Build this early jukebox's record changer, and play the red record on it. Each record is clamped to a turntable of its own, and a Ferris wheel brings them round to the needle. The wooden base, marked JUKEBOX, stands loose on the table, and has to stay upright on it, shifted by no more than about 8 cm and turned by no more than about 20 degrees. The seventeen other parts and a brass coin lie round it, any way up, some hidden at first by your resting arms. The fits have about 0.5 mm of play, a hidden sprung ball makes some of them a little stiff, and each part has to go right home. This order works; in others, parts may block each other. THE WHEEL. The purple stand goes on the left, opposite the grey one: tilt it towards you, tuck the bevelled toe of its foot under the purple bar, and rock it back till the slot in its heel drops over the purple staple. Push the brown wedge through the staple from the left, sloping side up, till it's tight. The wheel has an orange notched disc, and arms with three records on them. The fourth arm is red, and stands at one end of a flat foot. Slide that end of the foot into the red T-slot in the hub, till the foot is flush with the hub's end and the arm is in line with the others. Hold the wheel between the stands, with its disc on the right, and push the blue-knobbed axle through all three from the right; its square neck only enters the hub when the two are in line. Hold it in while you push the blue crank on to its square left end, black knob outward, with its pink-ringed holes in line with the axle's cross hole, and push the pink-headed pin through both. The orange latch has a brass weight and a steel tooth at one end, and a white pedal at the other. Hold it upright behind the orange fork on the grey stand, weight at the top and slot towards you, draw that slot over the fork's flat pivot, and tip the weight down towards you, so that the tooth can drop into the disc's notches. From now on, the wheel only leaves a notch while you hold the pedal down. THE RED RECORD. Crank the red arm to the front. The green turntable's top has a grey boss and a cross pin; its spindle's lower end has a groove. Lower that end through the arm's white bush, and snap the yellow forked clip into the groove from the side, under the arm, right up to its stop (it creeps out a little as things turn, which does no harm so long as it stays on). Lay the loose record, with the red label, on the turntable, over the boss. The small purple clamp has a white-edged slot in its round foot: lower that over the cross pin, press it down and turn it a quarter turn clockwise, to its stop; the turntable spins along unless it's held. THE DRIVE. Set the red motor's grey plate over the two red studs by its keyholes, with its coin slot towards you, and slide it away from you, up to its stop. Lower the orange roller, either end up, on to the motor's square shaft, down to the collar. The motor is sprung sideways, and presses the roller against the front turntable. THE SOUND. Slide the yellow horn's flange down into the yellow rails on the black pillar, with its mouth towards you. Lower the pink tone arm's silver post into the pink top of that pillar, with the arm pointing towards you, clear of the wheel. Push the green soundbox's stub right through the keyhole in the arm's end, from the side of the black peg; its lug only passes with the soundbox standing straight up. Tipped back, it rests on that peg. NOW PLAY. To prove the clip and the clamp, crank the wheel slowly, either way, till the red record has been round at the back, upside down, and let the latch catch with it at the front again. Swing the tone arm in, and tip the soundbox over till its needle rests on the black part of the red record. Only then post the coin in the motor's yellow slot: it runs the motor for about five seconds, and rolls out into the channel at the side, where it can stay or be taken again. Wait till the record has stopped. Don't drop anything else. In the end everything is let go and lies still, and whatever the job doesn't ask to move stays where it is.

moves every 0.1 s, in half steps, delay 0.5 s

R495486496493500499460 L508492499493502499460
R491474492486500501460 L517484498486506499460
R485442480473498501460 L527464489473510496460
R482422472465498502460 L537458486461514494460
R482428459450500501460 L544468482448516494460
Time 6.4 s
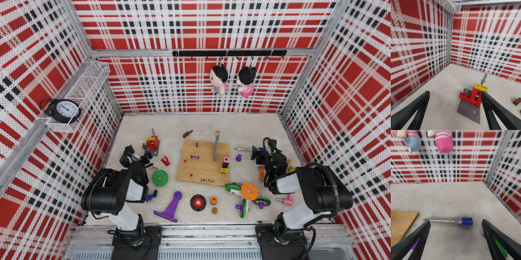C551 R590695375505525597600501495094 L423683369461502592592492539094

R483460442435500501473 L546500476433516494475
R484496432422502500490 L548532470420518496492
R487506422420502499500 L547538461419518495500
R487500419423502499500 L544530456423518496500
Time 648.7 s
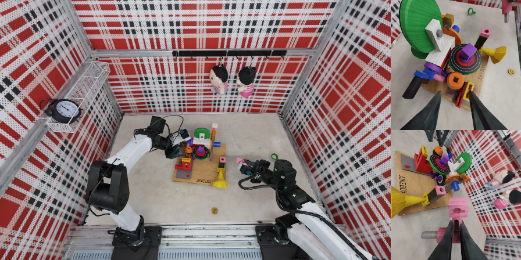C551 R555676345444533576537428559014 L486683364568570519526501404052

R451436509553464495490
R454442506551466495490
R459450503548468495490
R462456502544470497490
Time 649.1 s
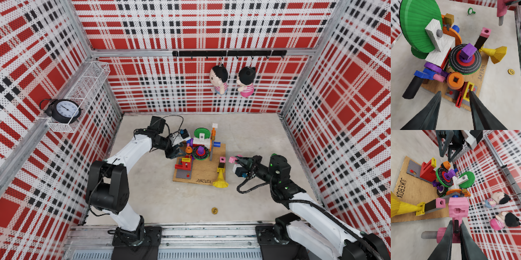C551 R547674348430525567521417553014 L486683364568570519526501404052

R466458500542472496490
R469462500542474496490
R470466499541476497490
R472472500538476498490
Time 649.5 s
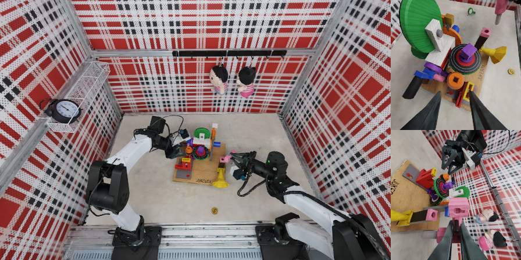C551 R539670350419514557509407535014 L486683364568570519526501404052

R476478498535480498490
R480478499533482498490
R484484500526488500490
R487492503518492500490
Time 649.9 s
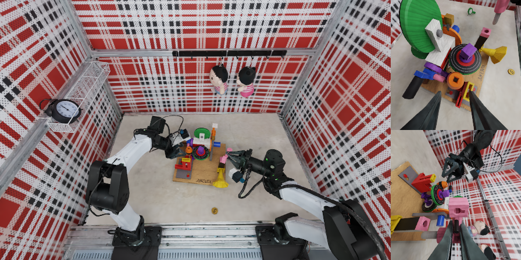C551 R535668350413508549504402522014 L486683364568570519526501404052

R492496504511496499490
R496502505506498499490
R496510505
R498516506
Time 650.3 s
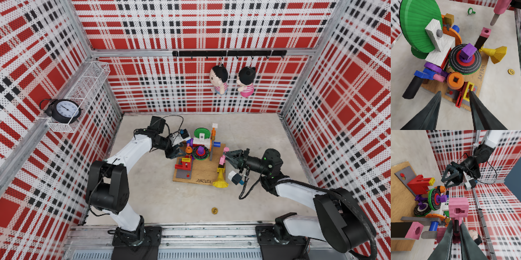C551 R532667349409503540501400508014 L486683364568570519526501404052

R498516506
R500512503
R500512503
R500514503
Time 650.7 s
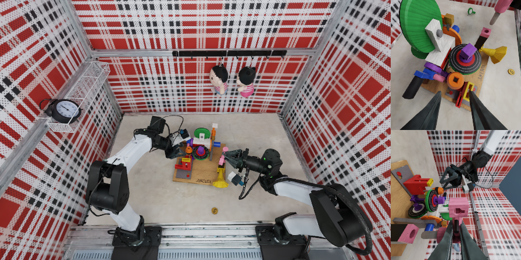C551 R531666349407500538501400501014 L486683364568570519526501404052

R500514503
R500514503
R500510503
R500508503
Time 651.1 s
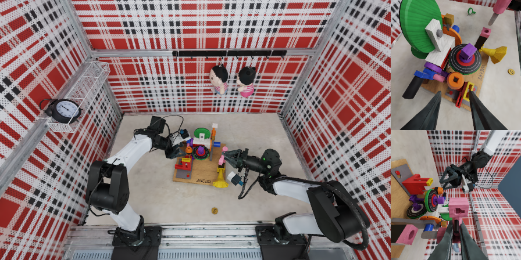C551 R531666349407499537501400500014 L486683364568570519526501404052

R500506503
R500504500
hold
hold
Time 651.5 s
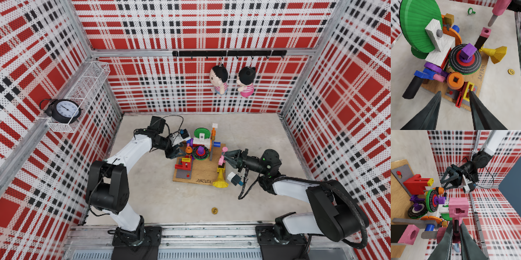C551 R531667349407499537501400500014 L486683364568570519526501404052

hold
hold
hold
hold
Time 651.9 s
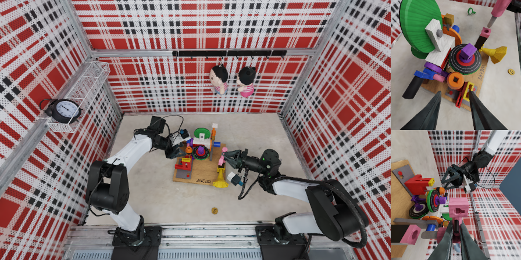C551 R531668349407500537501400501014 L486683364568570519526501404052

R500500503
R500504503502502501490
R500508503
R500510503503502503490
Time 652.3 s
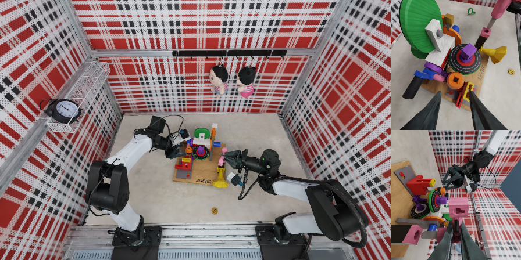C551 R531669349407501537500400502014 L486683364568570519526501404052

R500508503506502502490
R500504503507504504490
R500496503507502504490
R500494503505502504490
R500492503
R500494503
R500496503
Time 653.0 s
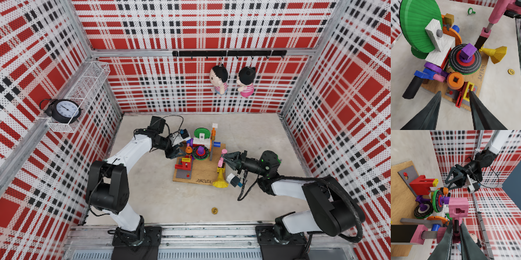C551 R531671349407501538500400503014 L486683364568570519526501404052

hold
hold
hold
R500502500
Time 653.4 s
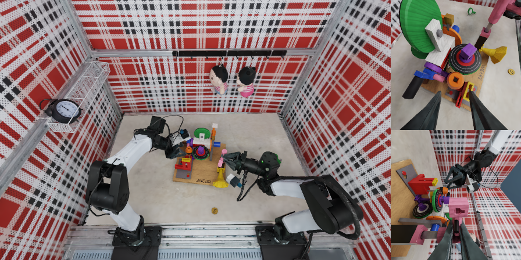C551 R531671349408500538501400501014 L486683364568570519526501404052

R500506500
R500510500
R500508500
R500508500
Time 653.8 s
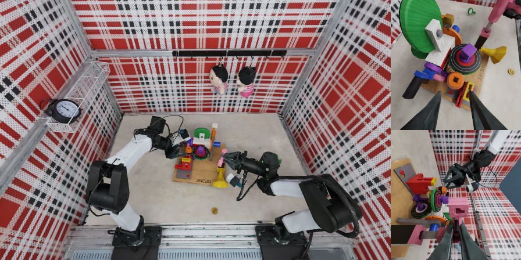C551 R531671349408499539502400500014 L486683364568570519526501404052

R500508500
R500510500
R499510502
R499510502
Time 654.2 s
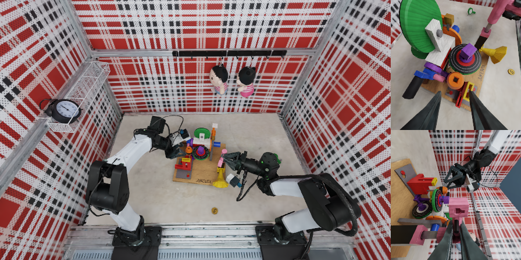C551 R531672349408499539502400501014 L486683364568570519526501404052

R500510503
R500510503
R500510503
R500510503
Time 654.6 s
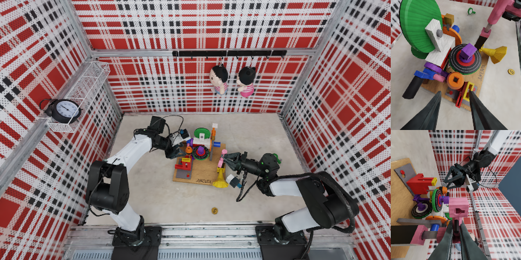C551 R531672349408497539502400499013 L486683364568570519526501404052

R499510502
R499510502
R503510503
R506510502
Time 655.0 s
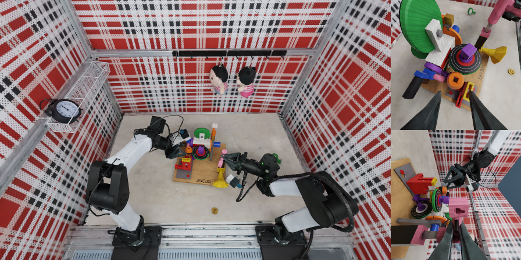C551 R531672349408497539503400499013 L486683364568570519526501404052

R509510502
R510510498
R504510493
R498508490
R498506496
R499508502
R503506505
R508506509
R506502502
R503498497
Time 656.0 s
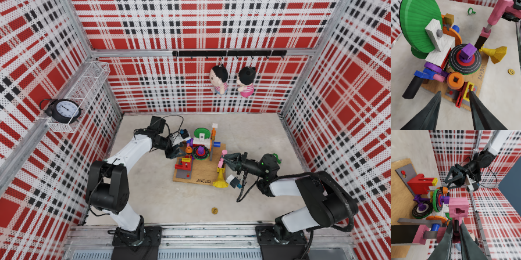C551 R531673349408498539502400499013 L486683364568570519526501404052

R503496497
R503496497
R503496497
R503496497
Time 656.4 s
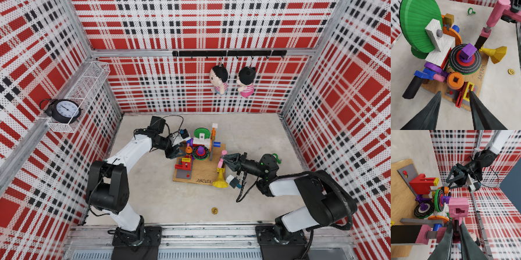C551 R531674349408498539502400501013 L486683364568570519526501404052

R503496497
R503496497
R503496497
R503496497
R501500498
R501504498
R501510498
R500518500
R500516500
R500516500
R498512499
R498510499
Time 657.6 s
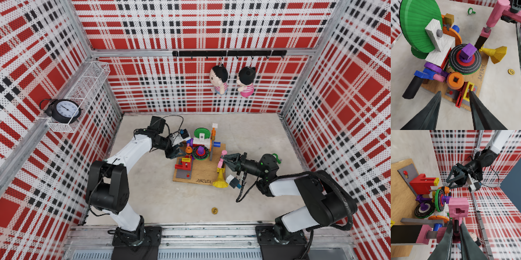C551 R531674349408499539502400501014 L486683364568570519526501404052

R498512499
R500510500
R499510502
R500506500
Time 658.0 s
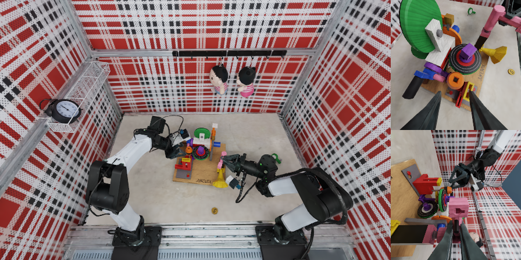C551 R531677349408500539501400502014 L486683364568570519526501404052

R499506502
R499506502
R499506502
R499506502
